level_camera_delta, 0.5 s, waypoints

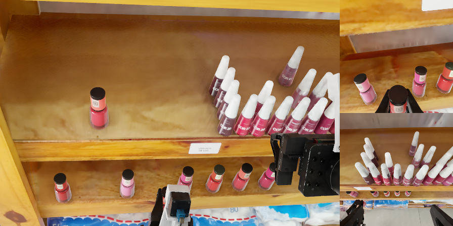R 236 398 301, -10 54 84, 99 1 11, 95. L 63 627 325, -5 10 99, 100 8 4, 21. Camera 704, 9 77 64, 99 -11 0

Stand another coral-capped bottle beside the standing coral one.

R500500500500500500501 L469281497503494494494
